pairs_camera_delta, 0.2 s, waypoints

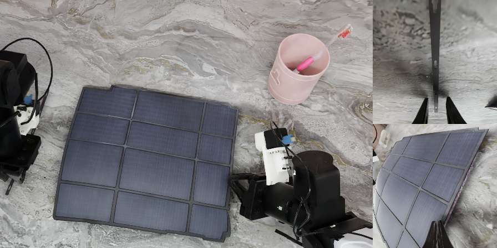R 86 102 860, -65 -23 72, 75 -3 66, 3. L -307 92 859, -10 65 75, 98 20 -4, 23. Camera 848, 7 -44 -90

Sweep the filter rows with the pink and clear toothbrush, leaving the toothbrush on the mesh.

R: position x=+4 y=-55 z=-40 rotation rx=+9.8 ry=-1.6 rz=-11.5 grip=+2 | L: position x=+12 y=-27 z=-28 rotation rx=+4.1 ry=+3.6 rz=-3.3 grip=-4
